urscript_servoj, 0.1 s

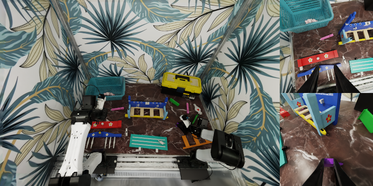R joints -20 79 16 5 -49 -47, 261 -263 37, 58 59 -56, 69 -73 -6, 25. L joints 3 57 64 -63 8 11, 251 294 237, 55 -11 -83, -18 -98 1, 38. Camera -114 68 893, 63 -1 -78, 0 -100 2
servoj([-0.3534, 1.3869, 0.2827, 0.0948, -0.8558, -0.8145]) # right
rq_move(187) # right
servoj([0.0606, 0.9984, 1.1170, -1.0934, 0.1440, 0.1930]) # left
rq_move(152) # left

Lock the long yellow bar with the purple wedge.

servoj([-0.3655, 1.3781, 0.2946, 0.1295, -0.8798, -0.8325]) # right
rq_move(255) # right
